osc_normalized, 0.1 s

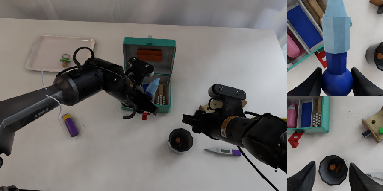R 233 -137 169, 47 24 -85, -4 -95 -30, 45. L 295 26 139, 17 -35 -92, -59 -78 19, 37. Camera 6 10 693, 50 2 -87, 5 -100 1

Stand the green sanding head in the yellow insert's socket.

[0.038, -0.035, -0.036, -0.003, 0.058, -0.091, 0.09, 0.046, -0.012, -0.024, 0.006, 0.070, 0.086, 1.00]
